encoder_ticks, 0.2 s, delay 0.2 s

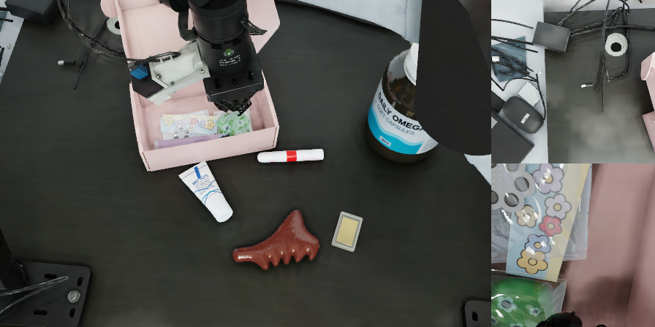R joints 56 139 123 -75 5 -52, 270 69 36, 6 -6 -100, 95 32 4, 28. L joints 12 77 97 -84 6 11, 274 351 297, 46 -1 -89, 0 -100 1, 92. Camera -98 19 556, 46 4 -89, 9 -100 0
2690,3626,3444,1195,2104,1456,28,2186,2921,3155,1095,2118,2169,92

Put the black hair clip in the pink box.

2689,3622,3441,1199,2096,1465,0,2186,2921,3155,1095,2118,2169,92
